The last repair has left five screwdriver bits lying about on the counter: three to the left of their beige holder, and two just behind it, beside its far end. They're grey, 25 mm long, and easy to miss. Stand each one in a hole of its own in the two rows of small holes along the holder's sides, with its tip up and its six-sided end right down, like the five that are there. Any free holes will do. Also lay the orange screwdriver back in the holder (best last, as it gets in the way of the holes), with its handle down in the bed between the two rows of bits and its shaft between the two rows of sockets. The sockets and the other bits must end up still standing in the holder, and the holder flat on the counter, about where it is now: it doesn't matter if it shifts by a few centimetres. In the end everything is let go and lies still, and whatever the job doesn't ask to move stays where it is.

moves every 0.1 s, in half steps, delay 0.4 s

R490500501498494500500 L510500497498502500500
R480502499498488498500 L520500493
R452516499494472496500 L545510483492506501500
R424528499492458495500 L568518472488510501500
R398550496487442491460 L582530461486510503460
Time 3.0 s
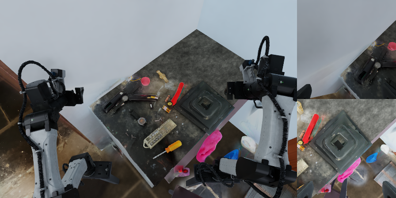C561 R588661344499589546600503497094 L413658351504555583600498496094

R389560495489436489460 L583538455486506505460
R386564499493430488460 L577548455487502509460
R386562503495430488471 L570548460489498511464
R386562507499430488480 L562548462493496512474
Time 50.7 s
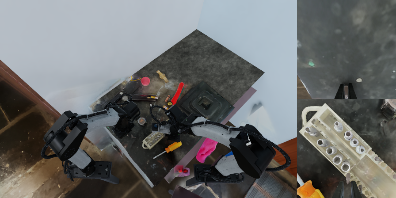C561 R515726319458591503509501600011 L463735326501600501576499564005

R481428515527506518509 L527424518497494480495
R469418524544512523509 L544414523492490466495
R456414535558520534505 L562410530487484451495
R451420549567530544500 L576410529484484439495
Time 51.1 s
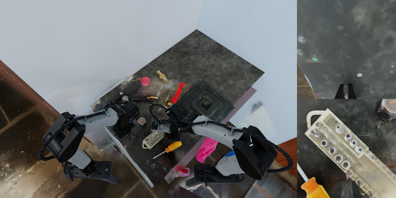C561 R515722319458591503509501600011 L463732326502600500576499564005

R450434561565536552500 L586412527482486431495
R444432572564540558500 L596414530481488425495
R441426576558540564500 L603416538485490423495
R441418576554538567500 L605418544489490423495
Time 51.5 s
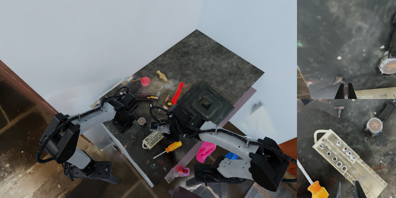C561 R511712319450585519512485598019 L469723330518598497572489569005

R448422571546532563500 L595430544492492432495
R456434563540528556500 L583438543492494442495
R469446552531520542500 L565450538495496456495
R477450542524514535500 L550456535498496466495
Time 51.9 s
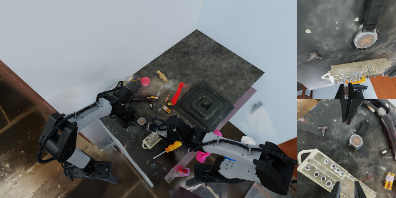C561 R504710323440568543528468590019 L480715332549587488561476575005

R484452533520512529500 L536460530502496476495
R492458525517510523500 L526466528503496482495
R497466520515508519500 L518472525503496486495
R499470516513508517500 L515474523503496490495
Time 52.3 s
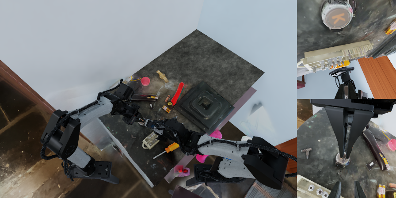C561 R499707329435552556542463583019 L489711334568572485553467578005

R501474514511506515500 L513476523503496492495
R503478514511506513500 L511478521503498492495
R501478512511506511500 L511480521504498494495
R497474514509504511500 L509484517504498494495
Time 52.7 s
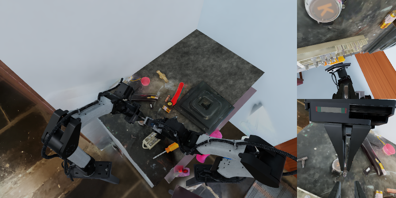C561 R497705331434547559545462581019 L492709335572568485551464578005

R495474512509504511500 L505490510
R497480508506502508500 L502498502
R498488504504500506500
R500496502
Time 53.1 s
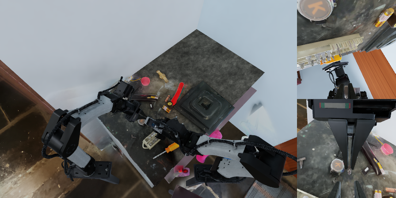C561 R498705332434544561547462579019 L493707337574566487549462578005

hold
hold
hold
hold
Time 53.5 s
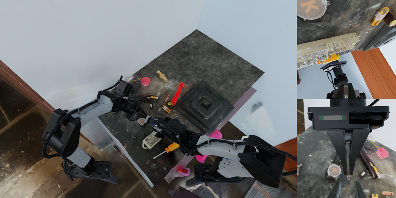C561 R497702333433539563550461578019 L493706338575565487548461579005

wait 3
R498506504498500496500
R497508508
R495512510
R493508514
R489502517
R485494517
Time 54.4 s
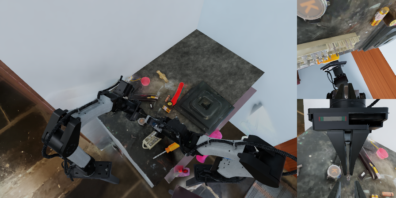C561 R497702333433539563550461578019 L493706338575565487548461579005

R483486515502498506500
R483480515504498506500
R483474513504498508500
R483472511504496508500
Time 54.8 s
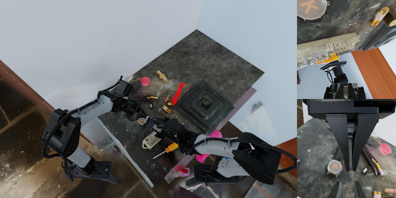C561 R497707334435543562549461578019 L493706338575565487548461579005

R483472511504496508500
R483472511504496508500
R483472511504498508500
R485474509504498506500
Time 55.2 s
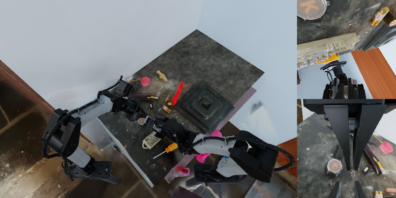C561 R497708334435544562549461578019 L493706338575565487548461579005

R490482507
R496492502
hold
hold
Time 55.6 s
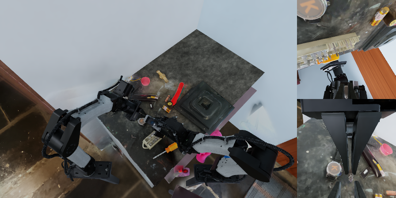C561 R496706335434542562550462578019 L493706338575565487548461579005

hold
R500500500500500500480
R500500500500500500480
R500500500500500500494
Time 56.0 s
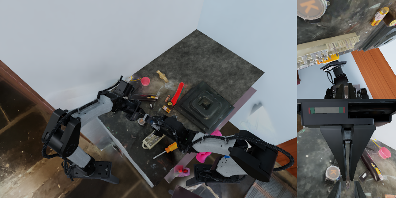C561 R495705336433540562550462578019 L493706338575565487548461579005

R500500500500500500495
R500500500500500500495 L498500500500500502514
R500500500500500500495 L500500500500500502510
L500500500500500500507
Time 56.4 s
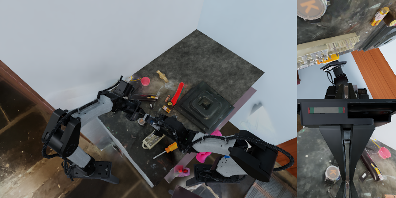C561 R495705336433540563550462578005 L493706338575565487548461579005

hold
hold
hold
hold
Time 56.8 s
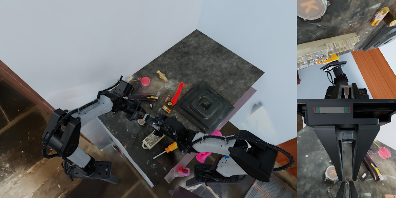C561 R495705336433540563550462578005 L493706338575565487548461579015

hold
R502498498 L496500500
R502498498 L494498502
R504496496 L492496502
R506492494 L488494505
R507490490 L482492505
R509486487 L478488505
R515484483498498496495 L474490504502504504500
R521488483496498492495 L472490500504508508500
R529496480489492481495 L467498492515514521506
R533504478484486471495 L459508485524520535505
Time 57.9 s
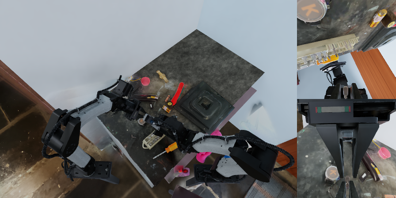C561 R495704336433540563550462578005 L492707339575565488547460579015

R541516479473478460495 L450520475537526550500
R549534477463472450495 L446522469546532557500
R554560473448464445495 L448520463552538561500
R560582462436456446495 L444524465556538563500
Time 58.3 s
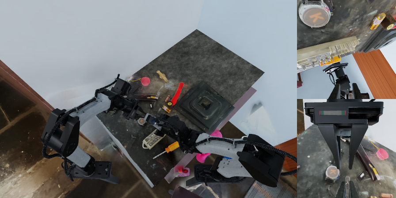C561 R496700335432541561548461579005 L489707340572569488551460576018

R559612454427454454495 L438534466556538565500
R559636444422454463495 L434544464556538567500
R546636435432462474495 L432546470558538566500
R532616436445470485495 L434542476560538564500
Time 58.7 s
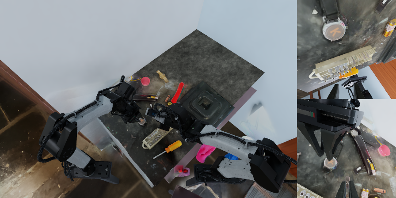C561 R501698338435558549534464587005 L485711336552585495571461559020

R516576443464478494495 L439538486562536558500
R511554451476484498495 L448532497561534552500
R511536459482490497495 L459526511557528541500
R514530461484494497495 L469522516552522533500
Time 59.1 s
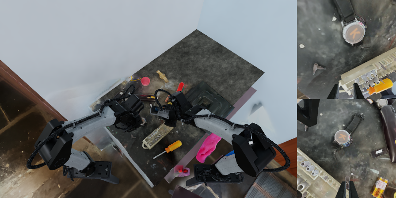C561 R509715338441579520516488598005 L480718327526596508591473533020

R514530463484496495495 L477514523541514521500
R516530465486496495495 L485510523533508514500
R516530465486498495495 L490502525525504508500
R516530465486498495495 L489498521519502509500
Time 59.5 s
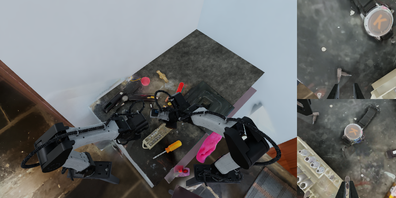C561 R508720336440579510509494599005 L473726321505597525599492510020

R514526469486498495495 L489498517515502509500
R509514479490498497495 L487498513511502509500
R507508486492498497495 L487500511511504509500
R507508488494500496495 L487500509509504509500
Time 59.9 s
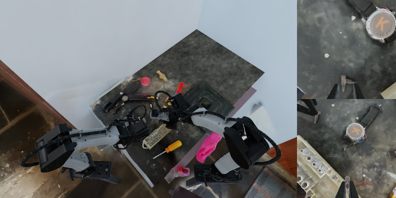C561 R509721335440580509509495600005 L472728322503593536600495505020

R507508490494500496495 L488500507508502507500
R506506494 L490500505504502506500
R504504496 L494502502
hold
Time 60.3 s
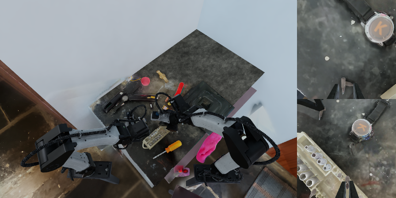C561 R509723333440580506508499600005 L472728323502592538600496504020

hold
hold
hold
hold
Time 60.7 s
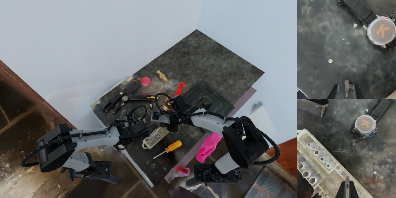C561 R510724331442581504507501600005 L471728324500591541600499503020

R498500502 L502502500500498498500
R500504502 L504504502
R500506502 L504508502
R500508502 L504510500
R498506502 L504512500
R498506502 L504512500
R498504504 L504510500
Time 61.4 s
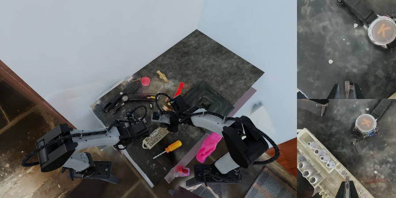C561 R511724331442581503508501600005 L471729324499591541600499503020

R498504504 L504508500
R500506504 L504506500
R502506504 L504506500
R504506504 L504506500
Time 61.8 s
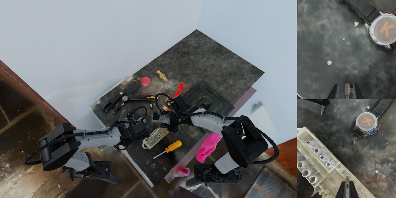C561 R511724331442582503508502600005 L471731324499591541600500503020

R504506504 L504504500
R506506504
R508508503
R508508503
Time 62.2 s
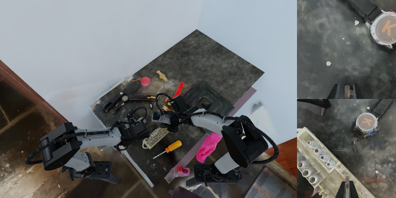C561 R511724331441581503507502600005 L471732324499591541600500503020

R508508503
R506510504
R506512504
R506512504
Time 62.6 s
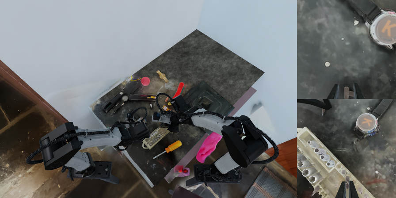C561 R511724331441580502507502600005 L471732324500591541600499503020

R506512502
R504510502
R500504504
R500502504
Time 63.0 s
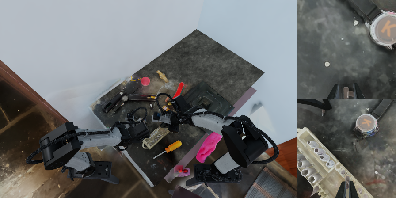C561 R511725331440580503507502600005 L471732324500591541600499503020

R500502504
R500502504
R500502506
R500502506
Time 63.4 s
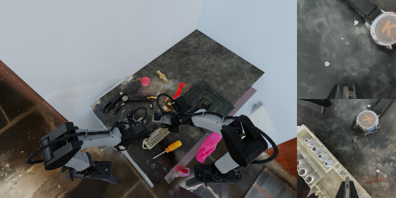C561 R512726331441580502507502600005 L471732324500591541600499504020

R500502506
R500500504
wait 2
R498500502502500496495
R498500500501500492495
R498500500499500486495
R498500500499500480495
R500502498497502478495
R501502492495502476495
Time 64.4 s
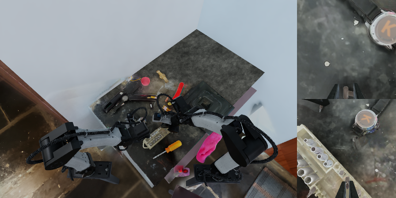C561 R512726332441581503508501600005 L471732324500591541600499504020

R503502490493502478495 L498502500
R503502490493502480495
R505502488491502485495
R505500488491502491495
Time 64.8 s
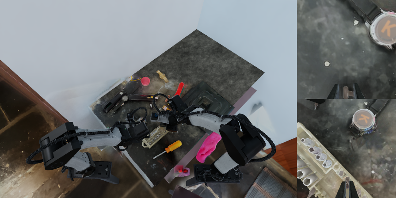C561 R511726333447585506507498600005 L471732324500591541600499504020

R505498490494502492514 L500500502502500500480
R505498488494502494506 L500500500502500500480
R503496488492502497500 L500500500502500500494
R499494488492502499500
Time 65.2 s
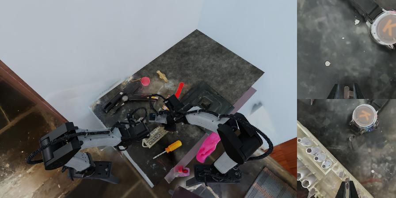C561 R510727333453588506507497600005 L471732324500591541600499504020

R497494488492500501500
R495494490
R494494492
R492494497
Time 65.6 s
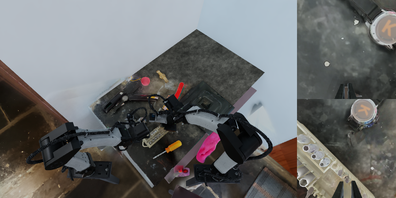C561 R512727333457590506508497600011 L471732324500591541600498504005

R492494499500498506500
R490494503502498506500 L498496500
R490494503502498506500 L498492500
R492490502 L500484500
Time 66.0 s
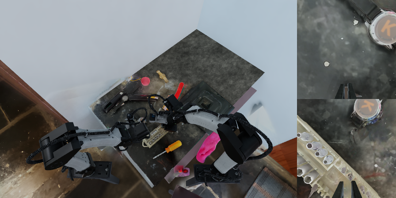C561 R512727332459591504509500600011 L471732324500591542600498503005

R494488502 L500478500
R496480504 L502468502
R498472504 L502458502
R500464504 L502446506498496496496
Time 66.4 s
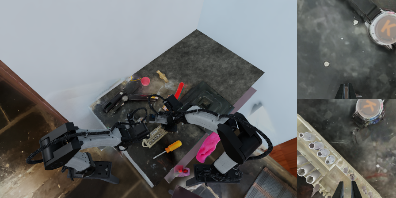C561 R512727332458591503509501600011 L471732324500591542600498503005

R502458504 L503438510496496494495
R502450504506502504500 L497424522483486485496
R500442506508502503500 L488418531469478480496
R493424512520514507509 L493414543452470471496
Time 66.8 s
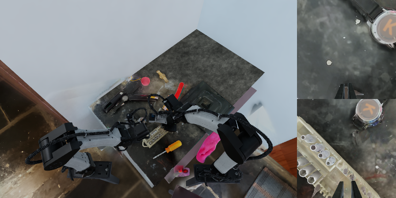C561 R512726332458591502508501600011 L471731323499591541600499503005

R483412519530524506509 L503418540442470464495
R476408528541540511505 L522432533433470458496
R472410540547552517500 L535452522427470454496
R469420556550562527500 L557466514425470451496
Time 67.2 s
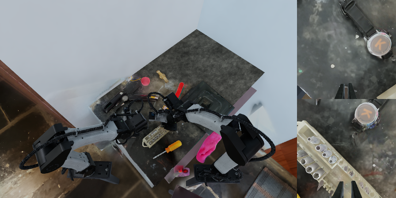C561 R511722332457590503509501600013 L470722329502593536599492515005

R470430562550566535500 L571464516427466446496
R474442566547566539500 L587462517432464446496
R472440570545562545500 L595462516436462446496
R476442570541554546500 L591468510445468451496
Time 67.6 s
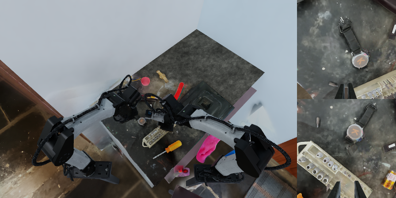C561 R506710332454586521522488597019 L472712341516598515590480538005

R478442566537546546500 L583470507451472457496
R484450557530536536500 L562472504462478466496
R489460549526528528500 L548470505472482472495
R495470540521520519500 L532470506483488479496
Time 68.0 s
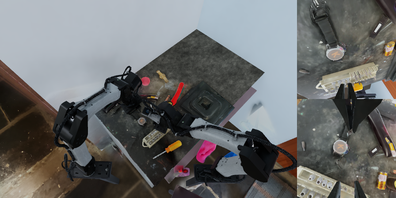C561 R500707335452576544545479586019 L484711348537593493576474559005

R502482532517516513500 L525472508489492483496
R505488524515512509500 L521474509493496484496
R507490522512512507500 L519476509493498486496
R507490522512512505500 L517478509495498486495
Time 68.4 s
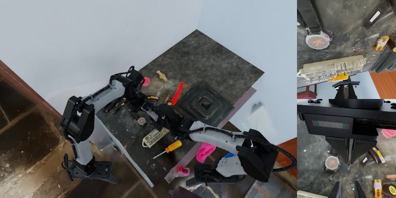C561 R497703340449565556559479578019 L491711348547587484567477571005

R507490522512512505500 L517478509495498486495
R505490518512510505500 L512480507495498488495
R503490514508506505500 L506486504496500492495
R499488510506504506500 L504494502
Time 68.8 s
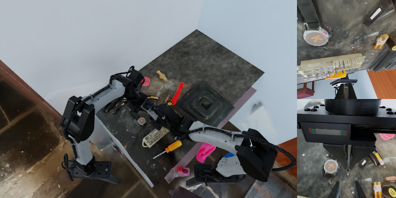C561 R497702341448563558561479577019 L492710348549585483565477573005

R496488506504502504500
R498494504 L498502496
L496502496
L496500496
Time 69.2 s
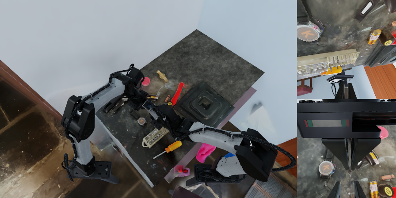C561 R498702343450560563564477573019 L494708350554582482563475574005

L496500496
L496500496
L496500496
L496500498
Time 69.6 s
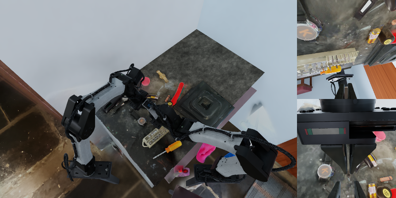C561 R497701344450558564565476572019 L495707349555582482563475574005

hold
hold
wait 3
R498504502498498500500
R494508504496496500500
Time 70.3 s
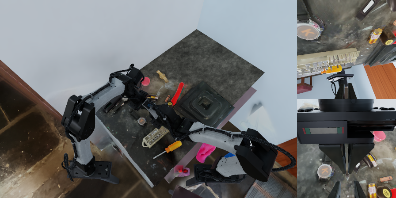C561 R497701344450558564565476572019 L494708349554582481563476574005

R493514508
R491512509
R489506513
R489500515502498506500
